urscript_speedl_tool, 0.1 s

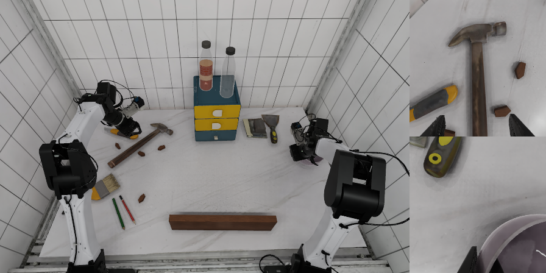R 391 758 548, 3 86 51, 97 -15 19, 12. L -295 680 618, 30 88 37, 73 4 -69, 61. Camera 805, 0 77 64, 100 0 0

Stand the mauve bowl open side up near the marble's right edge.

speedl(in_tool([0.002, 0.001, -0.002, 0.00, 0.00, 0.00]), a=5) # right
rq_move(255) # right
speedl(in_tool([0.005, 0.004, -0.009, 0.02, 0.01, 0.01]), a=5) # left
rq_move(87) # left
